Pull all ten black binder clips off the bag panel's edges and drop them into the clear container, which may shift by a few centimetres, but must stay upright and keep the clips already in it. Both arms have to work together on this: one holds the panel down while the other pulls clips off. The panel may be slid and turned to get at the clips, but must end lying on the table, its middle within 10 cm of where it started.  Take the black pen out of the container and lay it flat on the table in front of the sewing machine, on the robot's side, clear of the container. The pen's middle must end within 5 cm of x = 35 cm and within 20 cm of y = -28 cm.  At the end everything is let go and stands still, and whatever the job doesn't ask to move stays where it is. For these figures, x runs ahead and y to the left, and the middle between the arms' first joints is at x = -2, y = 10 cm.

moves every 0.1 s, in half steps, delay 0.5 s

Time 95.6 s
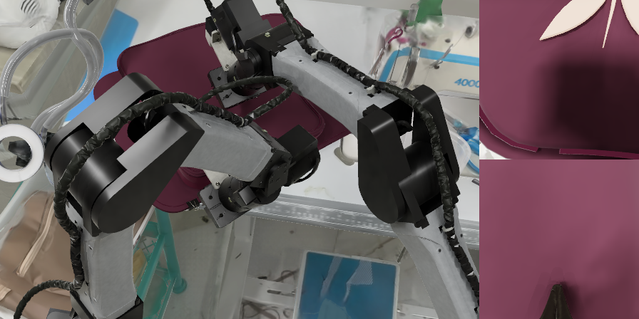C555 R496689421473584547587500550000 L492706373467586538580505560025

R512526481489500494500 L530488498508492490500
R512526481489500494500 L524488507508492490500
R512524481489500494500 L519490510508492490500
R512524481489500494500 L519492512508494490500
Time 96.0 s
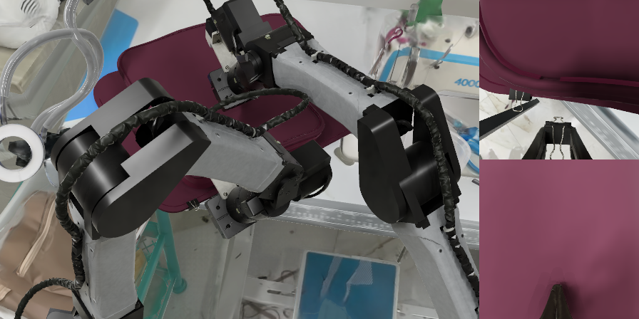C555 R496690421473584547587500550000 L495706368467586539581506558025

R512522481489500494500 L521492514508496490500
R512522481489500494500 L521492514508496490500
R512522481489500494500 L519492514506496491500
R512522481489500494500 L517494511505498493500
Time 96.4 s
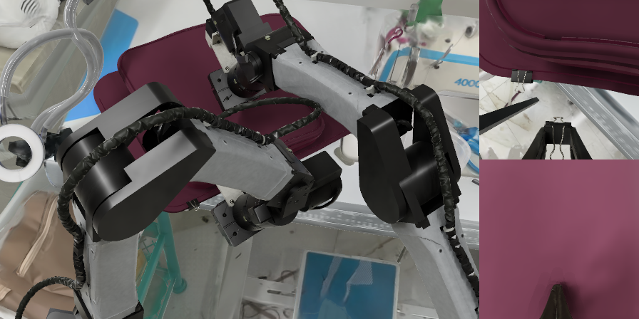C555 R496690421473584547587500550000 L497705366466586539581505559025

R512522481489500494500 L512496508505498495500
R512522481489500494500 L507498505
R512522481489500494500 L503500504
R512522481489500494500
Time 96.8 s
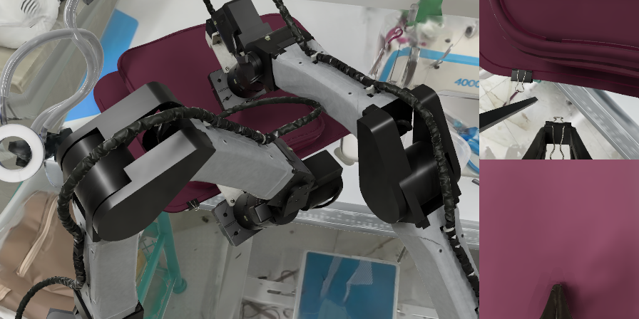C555 R496690421473584547586500550000 L498705366467586539580503560025

R512522481489500494500
R512522481489500494500
R512522481489500494500
R512522481489500494500
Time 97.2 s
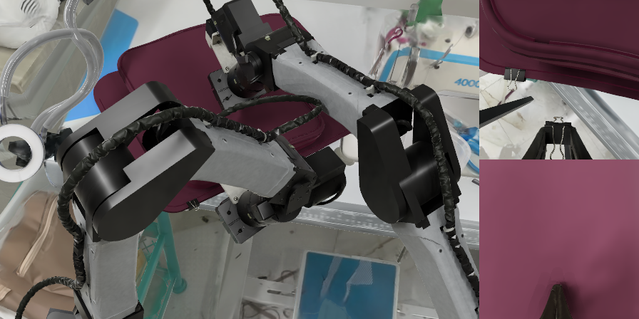C555 R496690421473584547587500550000 L499704367469586540579500561025

R512502481489500494500
R512482481489500494500
R512458481489500494500
R510442481491500494500
R528422476493502495500
R537398480500504502500
R559374477508508509500
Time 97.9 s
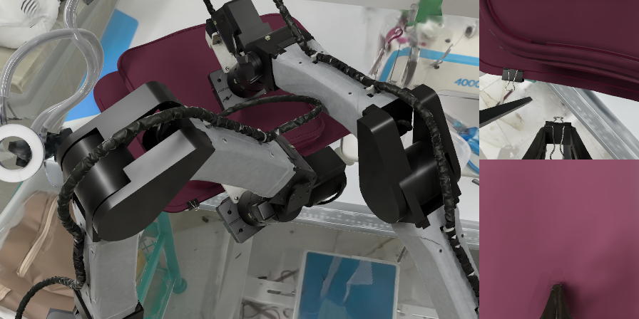C555 R496689421473584547587500550000 L499704368469586541579499561025

R579352467513510514500
R594342460520514518500 L504490511506514499500
R594340460527514521500 L509480525511526496500
R596360453531516522500 L524464536519546492500
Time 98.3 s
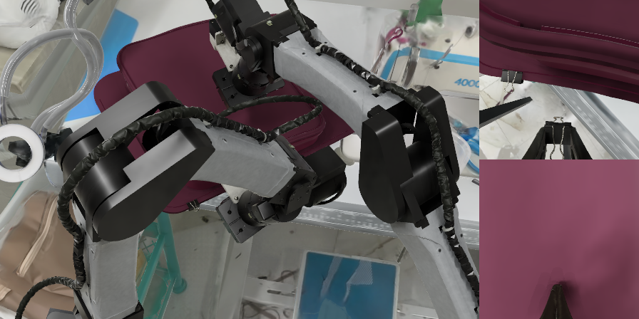C555 R501687415480591536587499550000 L499704368469586541579499561025

R596380451531516522500 L538446543526560488500
R598402442533516520508 L559434549528572486500
R597408439535518519508 L574428550527580484500
R591420430537518519509 L593426546524584487500
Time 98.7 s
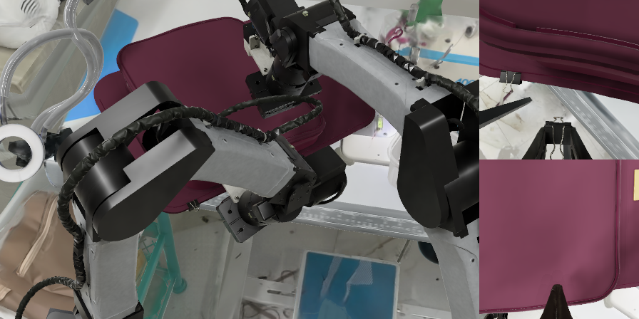C555 R519678402485594530590500544000 L500704368470585543581499558025

R587426427538518516505 L608424538518588488500
R578438422538518515508 L629422530513592493500
R571446420537516513505 L645414527509594496500
R562456417537516509508 L661406527510592498500
